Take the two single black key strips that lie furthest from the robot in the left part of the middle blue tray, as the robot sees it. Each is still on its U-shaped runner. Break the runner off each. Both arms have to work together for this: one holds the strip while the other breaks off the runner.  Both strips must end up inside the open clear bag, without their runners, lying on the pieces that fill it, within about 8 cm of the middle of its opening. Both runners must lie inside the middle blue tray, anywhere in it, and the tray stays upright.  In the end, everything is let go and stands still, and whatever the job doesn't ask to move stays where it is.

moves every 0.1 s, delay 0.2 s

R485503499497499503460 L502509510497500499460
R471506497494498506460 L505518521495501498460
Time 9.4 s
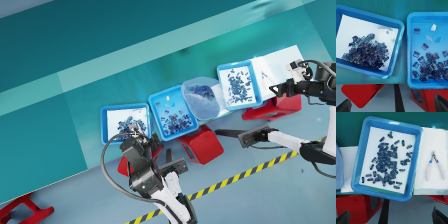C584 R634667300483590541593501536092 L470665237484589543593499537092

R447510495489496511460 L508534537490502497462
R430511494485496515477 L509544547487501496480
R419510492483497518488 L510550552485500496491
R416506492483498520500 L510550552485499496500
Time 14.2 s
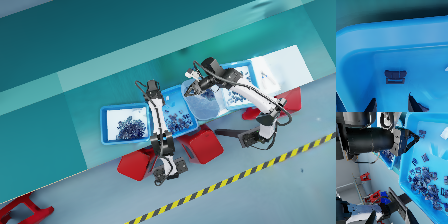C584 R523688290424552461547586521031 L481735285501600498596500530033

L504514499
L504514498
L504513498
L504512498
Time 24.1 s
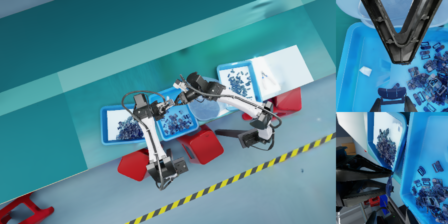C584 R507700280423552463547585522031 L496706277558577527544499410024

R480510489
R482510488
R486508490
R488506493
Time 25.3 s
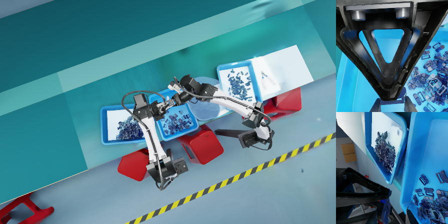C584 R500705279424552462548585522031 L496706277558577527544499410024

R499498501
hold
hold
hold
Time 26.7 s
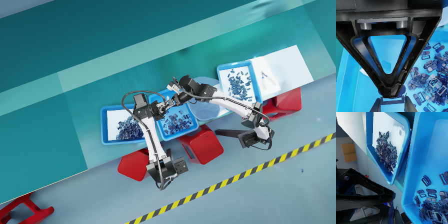C584 R499704278423552463547585522005 L496706277558576527544499410024

R501504499 L503503498511501476490
R501504499 L503503498512501475490
R501504499 L502504498512501475490
R501503499 L501505498511501476490
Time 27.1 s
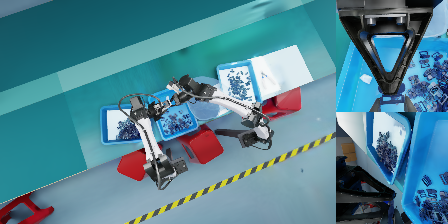C584 R499704278423552463547585522005 L496705277570564533544498410024

R501503500 L499507497509501482490
R501502499 L496508495507501487490
R501501498 L496507494505500492490
R501500498 L498508495504501494490
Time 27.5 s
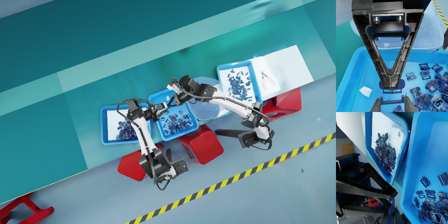C584 R499704279423553464548585522005 L495707277580546538544498410024

R501498498 L499508495502501496490
R500498499 L499510495500500497490
R499496500 L499509496
R499496500 L499508496
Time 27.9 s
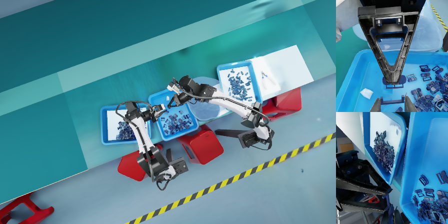C584 R499706278424553462549585521005 L495707277583541539543500410024

R499496501 L499508495
R499497501 L499508495
R499497501 L500507496
R499497501 L501506497
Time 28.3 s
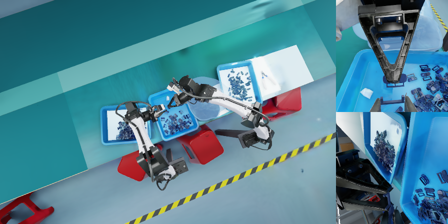C584 R499705278424553462549585521005 L494707276583540539543500410024

R500497501 L501503499
R500497500
R500497501
R500498500
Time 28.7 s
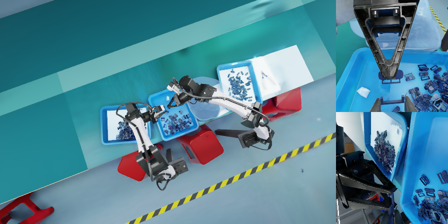C584 R499705278424553462548585522005 L494709275583539539543498410024

R500498500
hold
R500498500
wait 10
R512491506 L498504501495496505490
R524483512 L496507502489492509490
R545470520 L495510500478485516490
R560456531502501500496 L494507500472481523490
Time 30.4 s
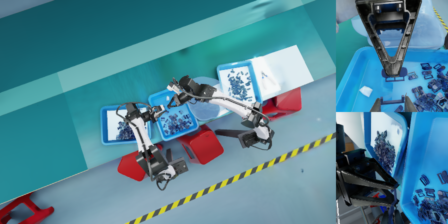C584 R500706278425553462549585522005 L494711276582541541545499411024

R571454539506503498496 L494507501467477527490
R573460539510503495496 L493512501464474529490
R574475535513503490496 L487517501464472531490
R573486536516504486496 L481515504466471534490
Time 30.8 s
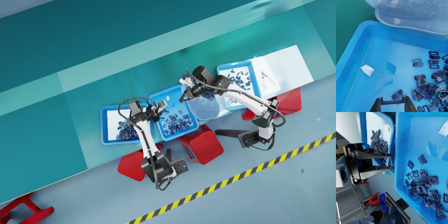C584 R520695287427558464555581519005 L493715277565566539559489420024

R574495541520506483496 L477512508469471536490
R576499544522507481496 L476517509470471537490
R556522539521507481496 L476527506472474534490
R537548531518507481496 L476530506476476532490
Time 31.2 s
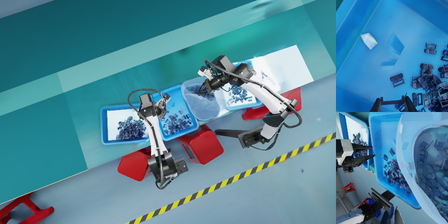C584 R544691296437573474569568523005 L492722278534592521579483441024

R511563518511504485496 L479527506486483525490
R497563506504503489496 L484524507494489518490
R489548499502501493496 L489516505499494512490
R488545495498501493496 L493513504501497508490
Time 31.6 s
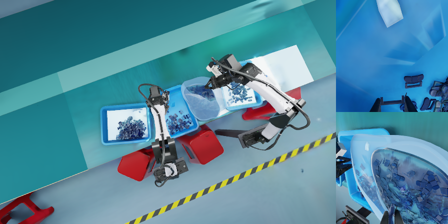C584 R553701306445583492579554529005 L488734278509600498592491461024

R494538496497502493496 L497511499499499506490
R498531498497503494496 L498509498498500505490
R501523499497503495496 L498505499498500505490
R502520499497503496496 L499502499499500505490
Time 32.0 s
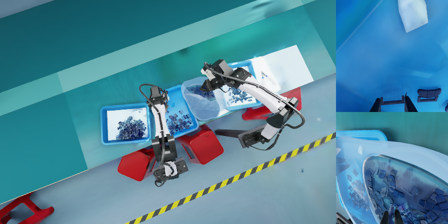C584 R549709306447585493579552532005 L486739279505600500593495465024

R502519499497503496496 L499501500499500505490
R503519498497502495496 L499500500499500504490
R502517498497502496496 L499499500499501504490
R502517499497502496496 L499499500500501504490
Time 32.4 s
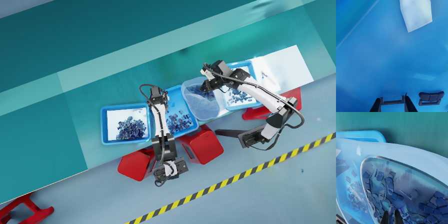C584 R549711306447585494579552532005 L486740279505600499594495465024

R502515498497502496496 L500499500500501504490
R501510499498501497496
R501504499
hold
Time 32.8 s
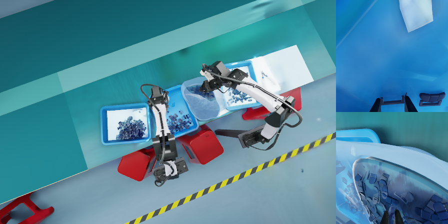C584 R549714305450586493581550529005 L486740279502600499593497464024

hold
L500498501
L500498501
L500498501
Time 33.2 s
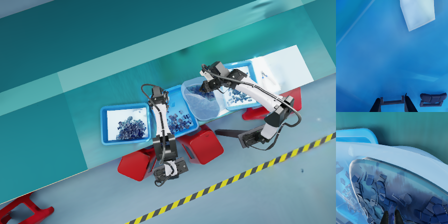C584 R549715305450587492582550529005 L486740279501600498593499464024

L500498501
L500498501
L500498501
L500498501
L500498501
L500498501
L500498501
L500498501
L499498501
L500498501
hold
R500498501501500501526 L499498501500500500514
R500498501501500501526 L500497501500500500509
R502495501501500500517 L500494501500500500505
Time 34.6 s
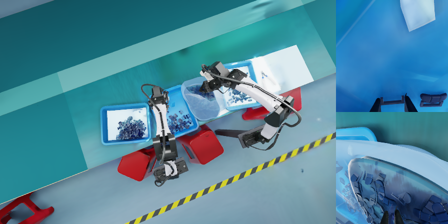C584 R549715305451587492582549529009 L486740279501600498593499464026

R504491501 L499491501
R514474502 L499482503
R522456506 L499472505
R524430508503499506500 L501466506504500501500
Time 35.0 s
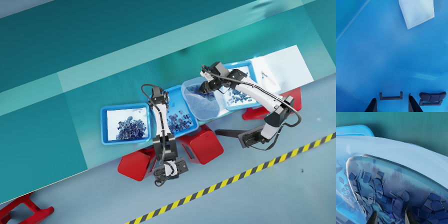C584 R551715304453588490583548528029 L486740278501600497593498464033

R526408513505499511500 L503463505505500501500
R492414500501495521500 L512474498504500501500
R458430484495491529500 L519487493503500500500
R434460469488488530500 L522499487
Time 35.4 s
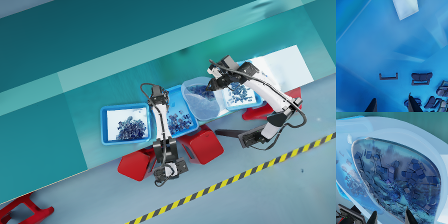C584 R558700304454588487584548525029 L487732277501600497593498464033

R420482459483487530500 L520508484
R428497461481489524500 L515508487
R443501464479491518500 L511506489
R465503473482494511500 L507502493
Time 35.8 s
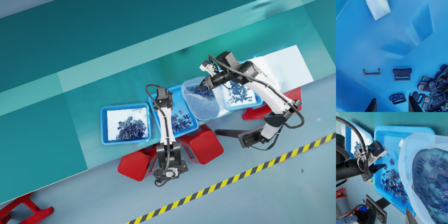C584 R538686299430568479561572533029 L493731274501600498593499463033

R477503481485496507500 L505501494
R489503487489497503500 L503501496
R495503491492498501500 L503501497
R498503495494499501500 L502500498
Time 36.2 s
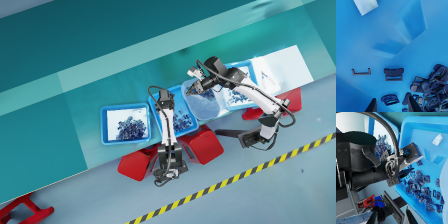C584 R525686292423555467548583527029 L495732272501600498593499464033

R498501496496499501500 L502500498
R499502496496499501500 L502500498
R499502496496499501500 L502500498
R499503496497499500500 L501500498
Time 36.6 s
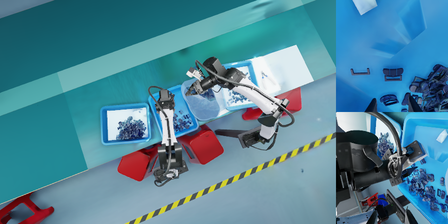C584 R525687292423553465548585524029 L495732272501600498593499464033

R500502497
R500502499
R500502499
R500503500
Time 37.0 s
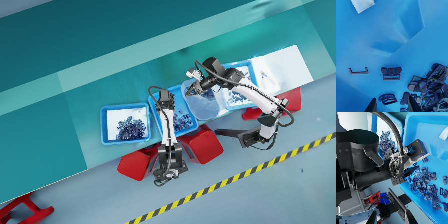C584 R524687291423552463547585522029 L496732272501600498593499464033

R500502500
hold
hold
hold
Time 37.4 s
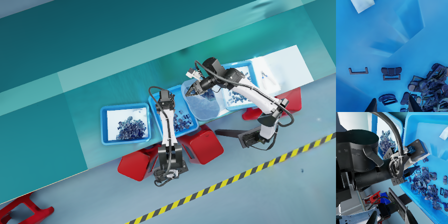C584 R524687291423552462547586522029 L496732272501600498593499464033

hold
L500505498501498501500
L500510497501497501500
L501515496499497500500
L501518497
L501518499
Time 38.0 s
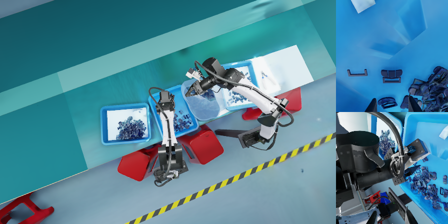C584 R524687291423552462547585522029 L496734271501600500594499466033

L500520498
L500519497
L500520496496500500500
L501519495496500500500
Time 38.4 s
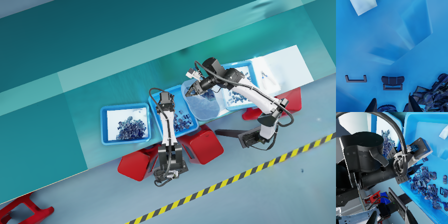C584 R524687291423552462547585522029 L496736272500600502594500467033

L500519495495500500500
L501517494495500500500
L501516495495500500500
L501515495495500500500
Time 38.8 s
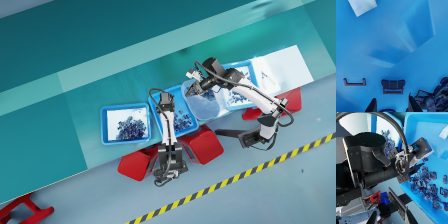C584 R524687291423552462547585522029 L496737272500600503594501467033

L500515496495500500500
L500515496495500500500
L500512497496500500500
L500505499
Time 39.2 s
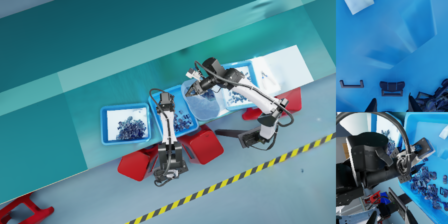C584 R524687291423552462547585522029 L496739272500600501594500467033

hold
hold
L501502500500500500477
L501501500500500500477
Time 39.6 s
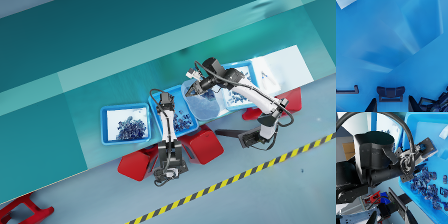C584 R524687291423552462547585522029 L496741271501600499594499467033

L499502500500500500486
L499501500500500500486
L499501500500500500486
L499486500501502499490
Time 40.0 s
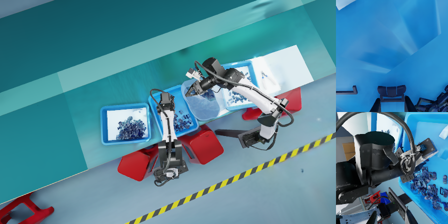C584 R524687291423552462547585522029 L496741271501600499594499467024

L500471500503504497490
L500446504509512492490
L500422512518519488490
L500415521527527482490
L501423523532532478490
L504441517531537476490
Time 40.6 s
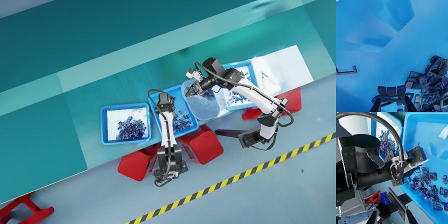C584 R524687291423552462547585522029 L496731269507600501590494458024

L508451514530540475490
L510454514529538477490
L510454516530534480490
L509461515526527483490
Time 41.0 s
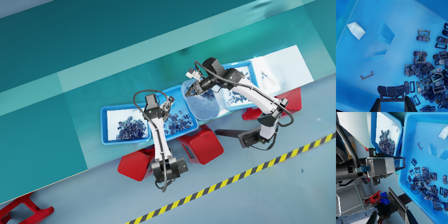C584 R524687291423552462547585522029 L494718272532593518572488431024

L508469512521522486490
R492505496 L506476510516516489490
R484511492 L504478509514511492490
R471520486 L502480508511507494490
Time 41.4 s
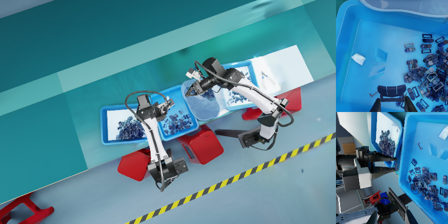C584 R524687291423552462547585522029 L496711275551583523551493414024

R465529481 L500482506509504496490
R467532482497501497500 L499484506507502497490
R472531485497502496500 L498485505506501497490
R479523492497503497500 L498485505506501497490
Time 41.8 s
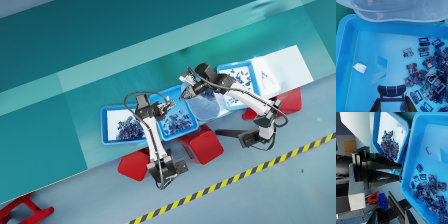C584 R514692285423551462544586525029 L497709275556580524545496411024

R483514496498503498500 L499488504505501498490
R489506499499503499500 L500492502503501498490
R492502501 L501495501
R495500502 L500496501
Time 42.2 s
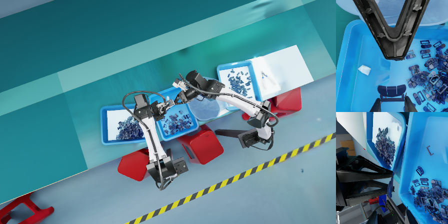C584 R507700281425553461547585523029 L497707277558577526544498410024

R497500503
R498500502
R498500502
R498500502
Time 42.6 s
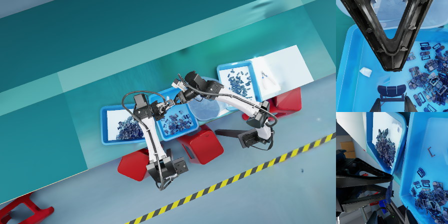C584 R506700281424553462548585523029 L497706277559576527543499410024

R499501501
R499501501
hold
hold
